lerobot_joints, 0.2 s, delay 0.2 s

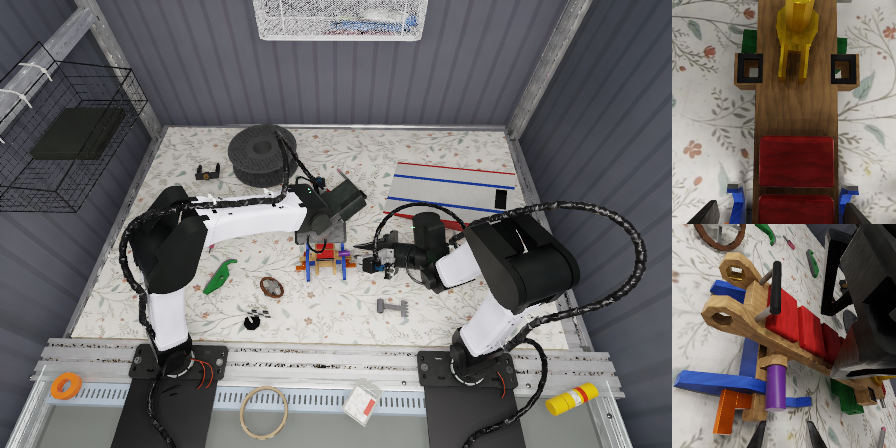R joints 20 93 17 45 -48 -73, 251 -80 58, 28 89 -35, 71 5 70, 22. L joints -54 109 80 -44 -24 -55, 298 12 71, 47 4 -88, 7 -100 -1, 70. Camera -189 -47 818, 56 3 -83, 3 -100 -1
{"right_j1.pos": 20.5, "right_j2.pos": 92.9, "right_j3.pos": 17.3, "right_j4.pos": 44.6, "right_j5.pos": -47.6, "right_j6.pos": -72.7, "right_grip.pos": 23, "left_j1.pos": -54.0, "left_j2.pos": 109.4, "left_j3.pos": 79.6, "left_j4.pos": -44.4, "left_j5.pos": -23.6, "left_j6.pos": -54.6, "left_grip.pos": 75}

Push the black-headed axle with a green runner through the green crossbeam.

{"right_j1.pos": 16.2, "right_j2.pos": 86.2, "right_j3.pos": 23.1, "right_j4.pos": 26.1, "right_j5.pos": -48.1, "right_j6.pos": -71.1, "right_grip.pos": 23, "left_j1.pos": -48.8, "left_j2.pos": 107.2, "left_j3.pos": 87.0, "left_j4.pos": -56.0, "left_j5.pos": -21.1, "left_j6.pos": -62.6, "left_grip.pos": 76}
